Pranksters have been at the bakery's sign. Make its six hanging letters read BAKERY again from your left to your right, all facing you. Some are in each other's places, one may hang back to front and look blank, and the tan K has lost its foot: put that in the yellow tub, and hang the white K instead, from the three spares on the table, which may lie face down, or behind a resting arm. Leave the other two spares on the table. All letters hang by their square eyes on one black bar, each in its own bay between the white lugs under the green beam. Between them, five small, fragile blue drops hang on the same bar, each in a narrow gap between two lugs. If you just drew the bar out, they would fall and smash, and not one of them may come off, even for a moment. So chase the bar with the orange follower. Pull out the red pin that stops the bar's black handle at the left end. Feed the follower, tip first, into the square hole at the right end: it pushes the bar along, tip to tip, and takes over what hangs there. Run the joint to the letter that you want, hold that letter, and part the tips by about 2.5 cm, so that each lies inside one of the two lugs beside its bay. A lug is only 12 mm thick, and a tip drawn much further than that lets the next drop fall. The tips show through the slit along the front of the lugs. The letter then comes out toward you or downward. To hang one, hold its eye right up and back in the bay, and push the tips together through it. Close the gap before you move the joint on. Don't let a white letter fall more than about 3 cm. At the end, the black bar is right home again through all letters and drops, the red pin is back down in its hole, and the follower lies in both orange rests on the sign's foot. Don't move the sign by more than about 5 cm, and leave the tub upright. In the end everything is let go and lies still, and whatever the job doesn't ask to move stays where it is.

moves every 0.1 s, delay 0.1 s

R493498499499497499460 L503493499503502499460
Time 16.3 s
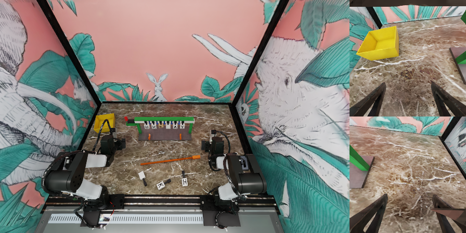C551 R561714366510561579599488496091 L401709369486555583599513508090

R487497497498494499460 L507485498506503498460
R475493495496489497461 L513472496511506497476
R466487494496485496480 L517459496517508496500
R469486496497486496490 L517460498516508496500
R468486497496486496500 L519458497517509496500
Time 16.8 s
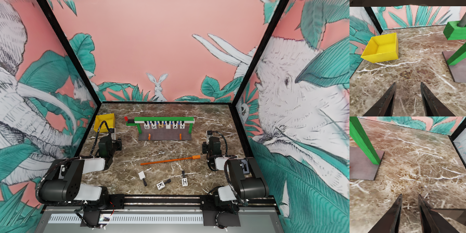C551 R552713363502564576598486510033 L404701367491546588599510505049

R467488495495485495500 L521457496518510496500
R467489495495485495500 L520459495518510496500
R464487494495484495500 L521456494519511496500
R461488492494483495500 L522454493519511495500
R466489493495485496500 L520459494517510496500
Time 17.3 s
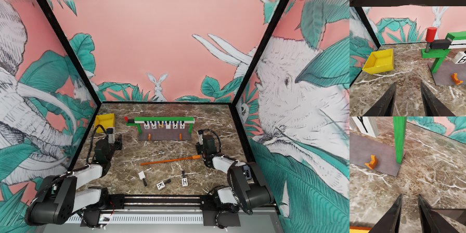C551 R541711360492570571594482528033 L409690365501531595600506496049

R465489492495484495500 L518462494516509496500
R464490491495483495500 L517467494515509496500
R467489493496484496500 L514472493512508497500
R465489492496484495500 L514474502511507497500
R463491490495483495500 L515476511508506497500
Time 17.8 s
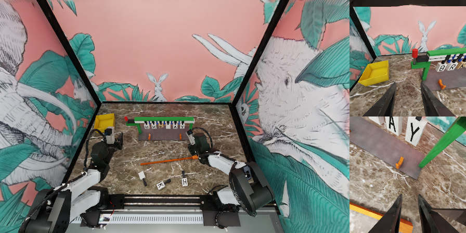C551 R528708357481575564585480549033 L414679363511516598599504488049

R466493490496484495500 L514481513506506498500
R465496489495483495500 L511479520505504498500
R464498487494483494500 L509479524505503498500
R467497489495484495500 L508483522504503498500
R465495488496483495500 L507484517504502498500
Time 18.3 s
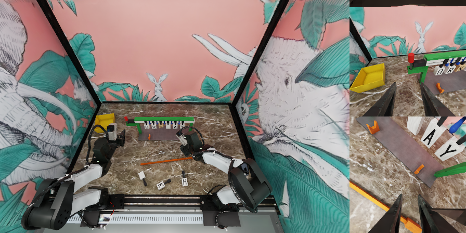C551 R514706353473579555571478567033 L417679369515517597599504484049

R464496486495482494500 L506484513504502498500
R467497488496484495500 L506483511505502498500
R465497486496483495500 L505484508505502499500
R465498484495482494500 L504485505505502499500
R469497486496484495500 L504484504505502499500
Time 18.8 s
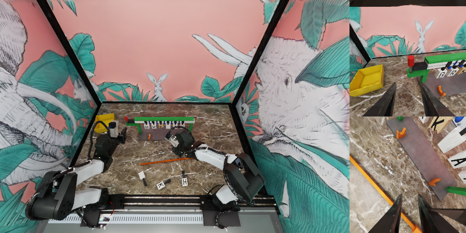C551 R502704348467583545554478581033 L418679372515518597599503484049

R466497485496483495500 L504484504505502499500
R466498482495481494500 L504484504505502499500
R470499484496484495500 L504484504505502499500
R468499482496482495500 L504484504505501499500
R468500480495481494500 L504484504505501499500
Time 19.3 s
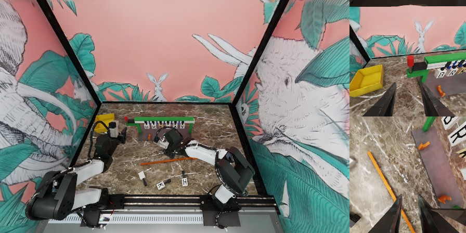C551 R489703344463586534534479592033 L418679372516518597599503483049

R472500483496483495500 L503485504505501499500
R469501481495481494500 L502485504505501499500
R469503478495480493500 L502485504505501499500
R474502482496483495500 L502484504505501499500
R474503479495482495500 L502485504505501499500
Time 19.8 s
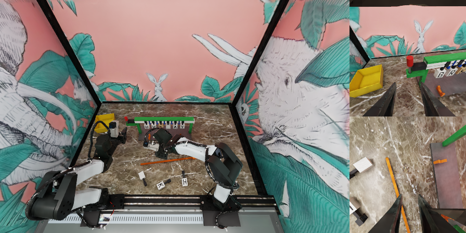C551 R476703339461590522512481597033 L418679372516518597598503483049

R475504479495481494500 L502484504505501499500
R478503484496484495500 L502484504505501499500
R483510483495486494500 L503485504505501499500
R490516484494489493500 L503484504505501499500
R490517487494490493500 L502485504505501499500
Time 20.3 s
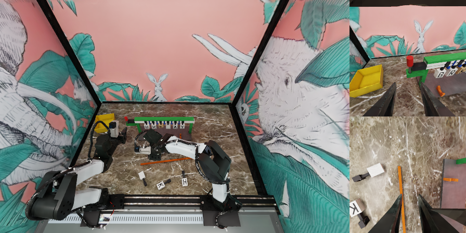C551 R467704335463592512493484599033 L418679372516518597598503483049

R494518488494493494500 L502485504505501499500
R498515490495495495500 L502485504505501499500
R500512492496497496500 L502485504505501499500
R499510493496497496500 L502484504505501499500
R498510494496497496500 L502485504505501499500
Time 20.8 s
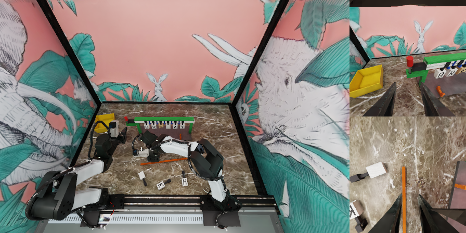C551 R466710333468594506487489599033 L419678373516517597598503483049

R498507494497498497500 L502488502504501499500
R500508493497498497500 L502491501503501499500
R501509493497498497500 L502492501
R501508493497498497500 L501492501
R500507493497498497500 L501492501
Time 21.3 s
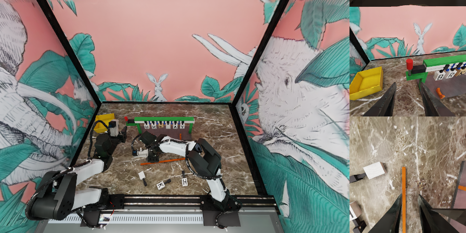C551 R466712334469595505486491599033 L419677373517516597598503482049

R500505494497498498500 L501492501
R500503494497498498500 L502493501
R500503494497498498500 L502493501
R500503494498498498500 L501492501
R500503494498498498500 L501492501
R500502494498498498500 L501493501
R500502494498498498500 L501493501
R500502494498498498500 L501493501
R500502494498498498500 L501493501
R500502494498498498500 L501493501
R500502495498499498500 L501493501
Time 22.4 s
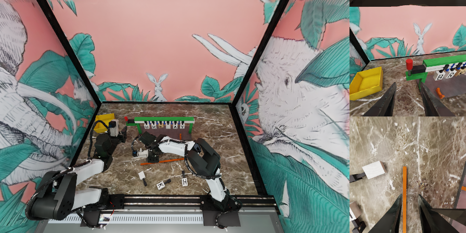C551 R466713333470595504485492599033 L419677373517516597598503482049

R500502496 L501493501
R501501498 L501493501
L501493501
L501493501
L501493501
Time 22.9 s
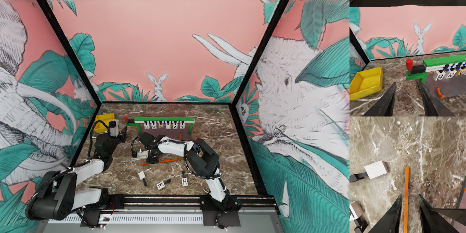C551 R466714332471596503485493599033 L419677373517516597598503482049

L501493501
L501494501
L501494501
L501494501
L501494501
L501494501
L501495501
L501495500
L500496500
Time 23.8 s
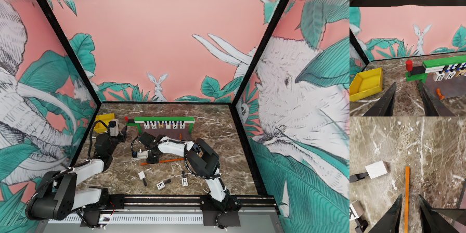C551 R466714332471596502485493599033 L419676373517515597598503482049

L500496500
R499507499499500499500 L502497509500500499500
R499514497498500498500 L504498517499500500500
R499519496497500497500 L505500524498501500500
R499519496497500497500 L506503523
R497514497498500498500 L506505519497501500500
R496507498 L505503512
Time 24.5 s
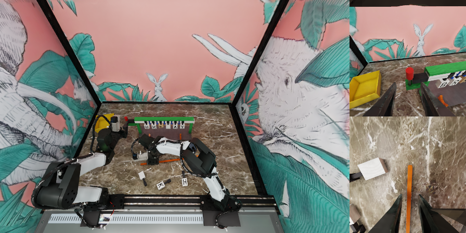C551 R466720331476597499484497599033 L420676380518517597598503482049

R496504499500501500500 L504501510
R497504499 L503504509
R497505500500501499500 L503507509
R498507500 L503506509
R498506500 L503502507
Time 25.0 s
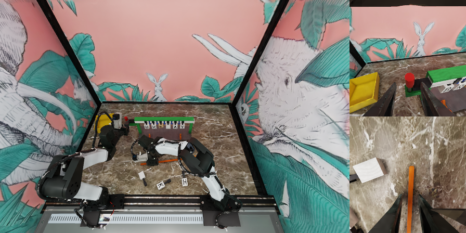C551 R466722331477597498484498599033 L421677385518518597598503481049

R499506500500501499500 L504500508499501500500
R499506500 L504500508
R499506500 L504501506
R500505500 L503506503
R500505500 L503507500
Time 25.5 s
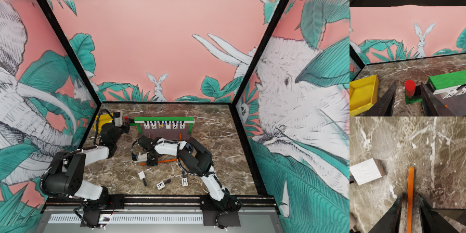C551 R465723331478597497484499599033 L421676388518517597598503481049

R500505500 L502506500
R500505500 L502505500
R500505500 L502505500
R500505500 L502505500
R500505500 L502505500
R500505500 L502504500
R500505500 L502503500
R501505499 L501502500
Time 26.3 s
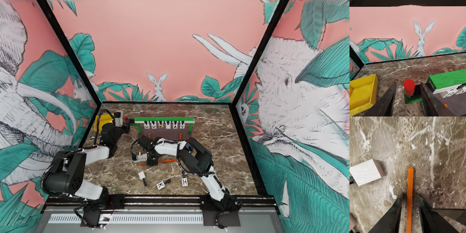C551 R465723331477597498485499599033 L422677388518518597598503481049

R501505499 L500502500
R502505499
R502505499 L500502500
R502505499
R502505499
R501503499
R500501500500500500500 L500500500
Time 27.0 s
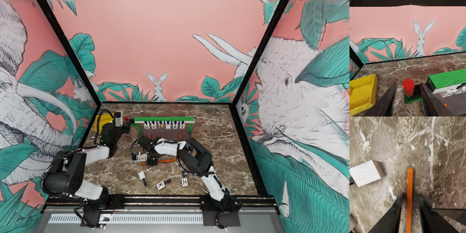C551 R465723331477597498485499599033 L422678388519519596598502481049

R500501500500500500468 L500499500501500500460
R500501500500500500468 L500499500501500500460
R501501500500500500488 L500499500501500500472
R501501500500500499493 L500499500501500500483
R501501500500500499493 L500499500501500500483
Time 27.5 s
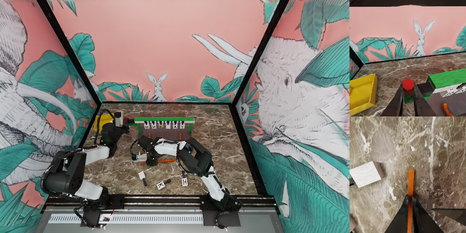C551 R464723331476597498485499599009 L422678388519519596598502481018

R501501500500500499492 L500499500501500500483
R502501500
R502501500
R502501500
R502501500
R502501500
hold
R502501500
hold
R502501500
R502501500
R502501500
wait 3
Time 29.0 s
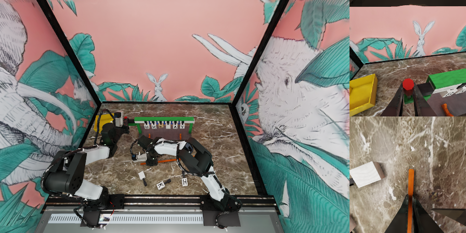C551 R464723331476597498485499599009 L422678388519519596598502480018

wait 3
R502494500501500501492 L499492499502500500490
R502488501501501502492 L499485498504500499490
R503478502503501504492 L499478497506500499490
R504469504504501506492 L499470496508500499490
R504466504504501507492 L499471496507500499490
R501463505505501508492 L499478497506500499490
R497463506505501508492 L499487498503500500490
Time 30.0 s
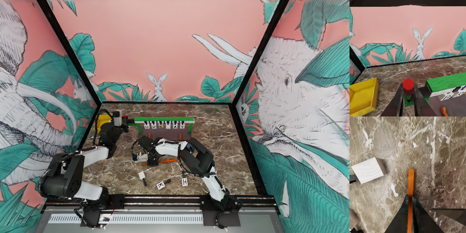C551 R466722330477597498485498599009 L422672387519513597598503481018

R497464507505501508492 L499492498
R497468506504501508492 L499493498
R498468506504501508492 L499493498
R498467506504501508492 L499494498
R498469506504501508492 L499495498
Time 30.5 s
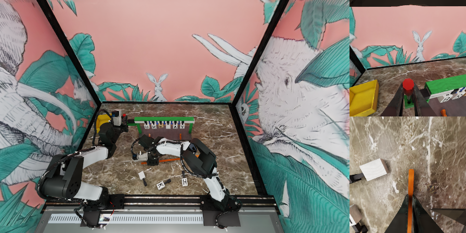C551 R466719330475597500485497599009 L422670387519511598598503481018

R497471506504501507492 L499495499
R497473506504501507492 L499495498
R497474506503501507492 L499495498
R497474506503501507492 L499495498
R497474506504501507492 L499496499
R497474505504501507492 L499496499
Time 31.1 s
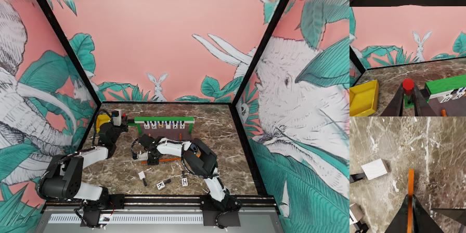C551 R466717331474597500486496599009 L422670387519510598598503481018

R497474505504501507492 L499497499
R497474506504501507492
R496473506504501507492
R495472506504501507492
R495472506504501507492
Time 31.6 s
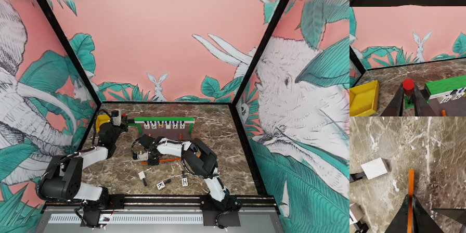C551 R467718330475597500486496599009 L422669387519510598598503481018

R495472506504501507492
R495472506504500507492
R495472506504500507492
R495474506503501507492
R496478505503501506492 L501497501
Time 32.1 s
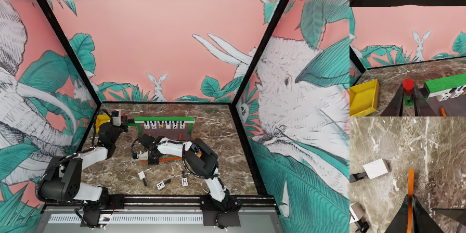C551 R467716331474597501486495599009 L422670386519512597598503480018

R496480505503501506492 L500497501
R496480505503500506492 L500497501
R496480505503500506492 L500498501
R496480505503500506492 L500498501
R496480505503501506492 L500498501
R496480505503501506492 L499498501
R497483504502501505492 L500498501
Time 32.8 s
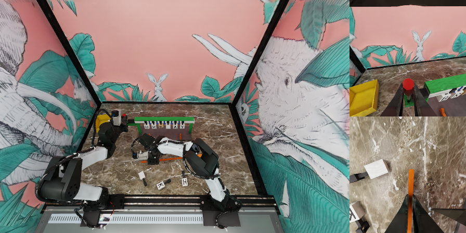C551 R466714331472596502486494599009 L422670387519512597598503480018

R497488503501500504492 L500498501
R498490503501500503492 L500498501
R498490503501500503492 L500498501
R497490503501500503492 L499498501
R497490502501500503492
R506487506503502503492 L499496491502499500490
R514483510505503502492 L498494482504500499490
R526478516507505501492 L495495475503499499490
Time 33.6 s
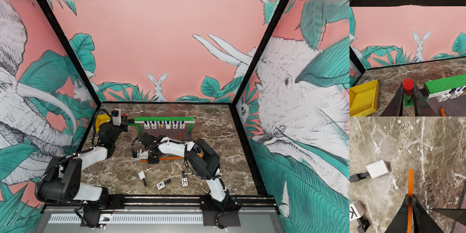C551 R467714331472596503487494599009 L422668386519510598598503480018

R532474521510505501493 L494502472
R535474522511505500492 L494505475
R537477521511504499493 L492514482494497500490
R538479520512503499492 L490523489489497501490
R540481520512502499492 L488529493486496501490
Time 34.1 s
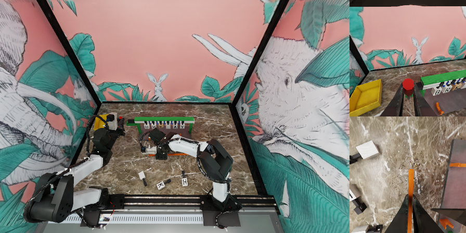C551 R480707338474596513494485599009 L421664377519506598598503480018

R529484516510501499493 L488529495487496501490
R527483519511500501492 L487529496485495501490
R529484519511499501492 L485528497484494501490
R537484520512499501492 L482528498482493501490
R527483519512500502492 L484521499486494501490
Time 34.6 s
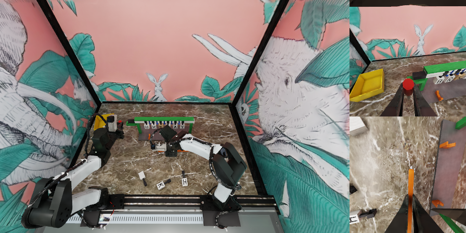C551 R495703343477595522496476597009 L417671375516522596599502483018

R525482520513498502493 L484522498486493501490
R526482521513498502492 L483525496484493501490
R533483522514497502492 L481526495483492501490
R526484520512498502492 L483521496486493500490
R524483519513497502493 L483523494485493500490
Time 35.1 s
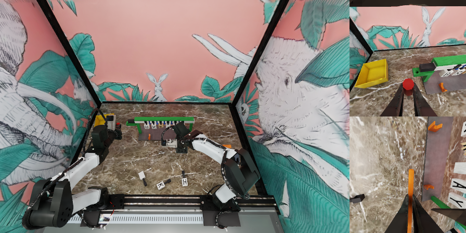C551 R509699349478592532498466594009 L413677374511537592599501488018

R525482520514496503492 L482526493483493500490
R532482522514496502492 L481527492482492500490
R525483520513497503492 L484525494484493500490
R521482520514496503492 L484528491483493499490
R523483519514495503492 L483530490482493499490
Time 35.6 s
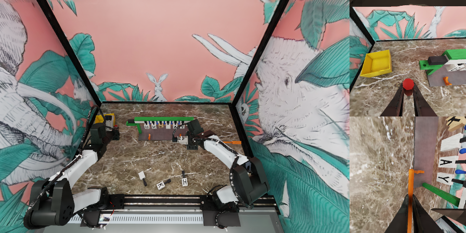C551 R523696354479588542499456590009 L408681373506551586600500493018

R529481521514495503492 L481530489480492499490
R523481521513496502492 L485526490483493500490
R521480521514495502492 L485526488483493499490
R522481522515495502492 L483528485481493499490
R529480524516495503492 L480530484479492499490
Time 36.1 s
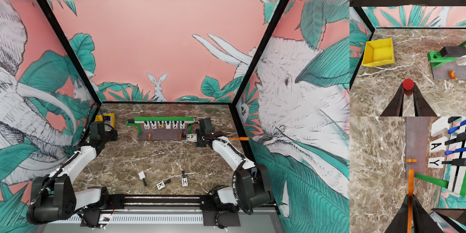C551 R537693360478583551498448585009 L403687370502566575600499499018

R521481521514496502492 L485525487483493499490
R517481524516495502492 L485528482481493499490
R517480529518494502492 L483530478478492498490
R514482527516494502492 L483528480479492499490
R516483530516496501492 L482529476476492498490
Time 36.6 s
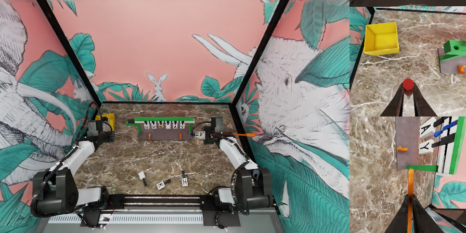C551 R547690366477578559499439580009 L398692367499578563600498505018

R510486531515495501492 L482531472473491497490
R507488529514495501492 L479533467470490496490
R506487526513496501492 L479534462468490496490
R501484521512496501492 L482533457467490495490
R498485517511497501492 L483530455466491494490
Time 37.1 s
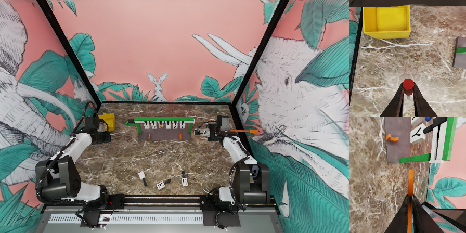C551 R553690372476573564498433574009 L391698362497591541599496515018

R497486515509497501492 L485527454466491493490
R498488513508498501492 L487525453466491493490
R498489512507498501492 L490526453468493493490
R498489512507498501492 L493526454470494494490
R498489512507498501492 L497531460476496495490
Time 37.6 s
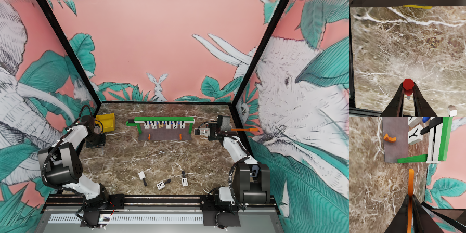C551 R553689373476571566498432573009 L384705354501599513596496527018

R498489512507498501492 L500532468481497496490
R498489512507498500492 L501532473485499498490
R498489512507498500492 L502530474486499498490
R499489511507498500492 L502528475488499498490
R499489511506499501492 L501526477489499499490
